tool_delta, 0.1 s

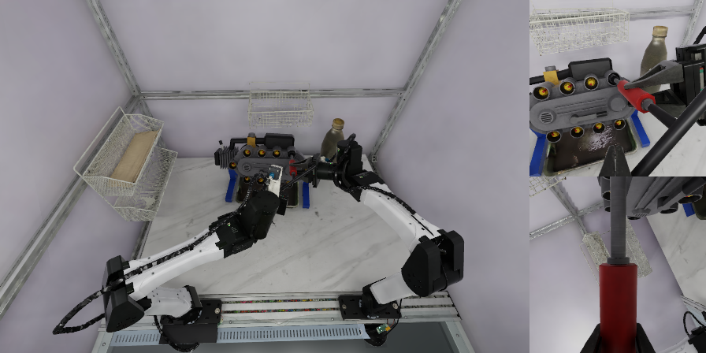R 97 553 495, -91 26 33, 9 90 -43, 24. L 39 530 407, 32 23 92, 94 1 -33, 0. Camera 881, 0 77 64, 100 0 0

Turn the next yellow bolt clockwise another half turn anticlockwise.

R513499503502506501476 L468535504501499501500
